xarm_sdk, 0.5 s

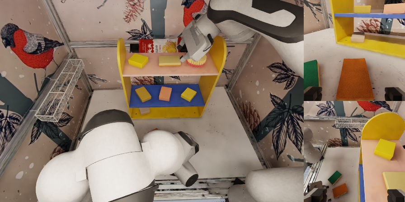R 467 -53 548, 0 64 -77, 100 1 0, 76. L 271 18 71, 78 37 -50, 42 -91 0, 77. Camera -88 73 894, 64 0 -77, -1 -100 -1
right.set_servo_cartesian([467.4, -53.0, 547.6, 179.9, -39.8, 90.5])
right.set_gripper_position(824)
left.set_servo_cartesian([270.6, 17.5, 71.0, -179.6, -59.8, 24.7])
left.set_gripper_position(834)

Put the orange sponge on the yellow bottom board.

right.set_servo_cartesian([467.2, -53.0, 547.5, 179.9, -39.9, 90.5])
right.set_gripper_position(850)
left.set_servo_cartesian([280.6, 19.8, 53.0, -180.4, -60.0, 26.0])
left.set_gripper_position(850)
